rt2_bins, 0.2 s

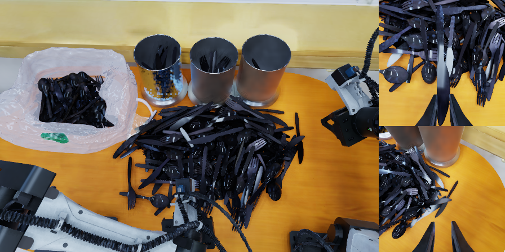R 253 -273 187, 49 29 -82, 51 -86 0, 22. L 49 21 86, 64 -6 -77, 8 -99 15, 17. Camera -67 0 729, 46 7 -88, 8 -100 -3

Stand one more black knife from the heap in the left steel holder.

0 128 128 128 127 127 128 193 130 128 129 126 129 129 224
